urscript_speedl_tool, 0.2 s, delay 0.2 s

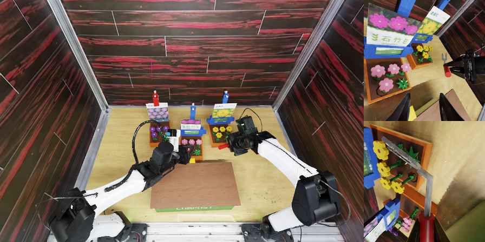R 229 771 474, -25 86 44, 27 50 -82, 18. L 28 703 418, 64 36 68, 74 -54 -41, 40. Camera 914, 0 78 63, 100 0 0

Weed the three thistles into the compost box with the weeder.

speedl(in_tool([-0.129, -0.044, 0.025, 0.02, -0.12, -0.07]), a=5) # right
rq_move(241) # right
speedl(in_tool([-0.001, -0.001, 0.001, 0.00, 0.00, 0.00]), a=5) # left
rq_move(149) # left
